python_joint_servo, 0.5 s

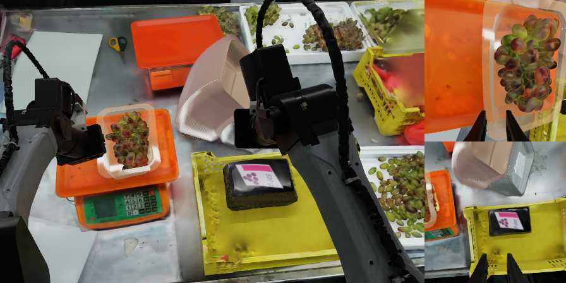R joints 18 92 104 -74 9 15, 361 -122 361, 50 0 -87, 0 -100 0, 24. L joints 6 102 83 -50 13 -9, 413 215 208, 37 -18 -91, 17 -95 26, 24. Camera 7 -1 878, 54 -6 -84, -4 -100 5
right.servo_j([0.311, 1.601, 1.814, -1.284, 0.157, 0.268])
right.gripper.move(0.024)
left.servo_j([0.102, 1.782, 1.445, -0.866, 0.220, -0.158])
left.gripper.move(0.024)

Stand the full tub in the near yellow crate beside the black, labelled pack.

right.servo_j([0.205, 1.527, 1.739, -1.275, 0.105, 0.178])
left.servo_j([0.089, 1.821, 1.456, -0.843, 0.216, -0.170])
left.gripper.move(0.023)
